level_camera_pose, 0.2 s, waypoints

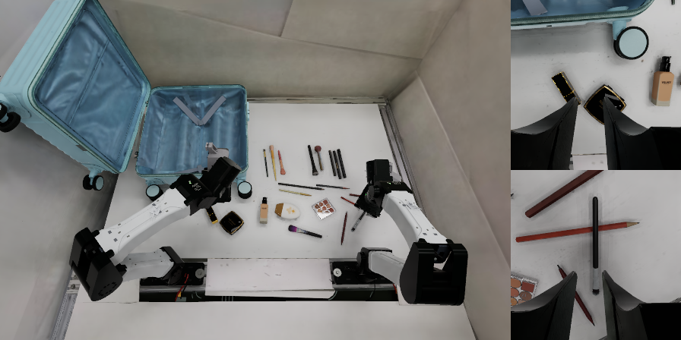R 376 903 374, 25 92 31, 79 -1 -62, 29. L -113 802 394, 4 77 64, 100 -1 -5, 28. Camera 965, 0 86 51, 100 0 0
R594726343525592531579499438029 L472700348504577564600499495028

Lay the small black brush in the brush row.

R596727344527590533578500437029 L462697345508576565599500487028
